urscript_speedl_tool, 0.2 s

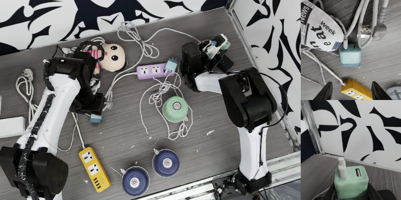R 290 690 450, 80 9 59, 59 3 -81, 41. L -205 685 176, -2 98 -21, 99 0 -11, 58. Camera 772, 1 95 31, 100 -1 0

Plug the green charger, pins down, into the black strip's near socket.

speedl(in_tool([0.003, 0.003, 0.000, 0.01, 0.02, 0.00]), a=5) # right
rq_move(255) # right
speedl(in_tool([0.000, 0.000, 0.000, 0.00, 0.00, 0.00]), a=5) # left
rq_move(89) # left
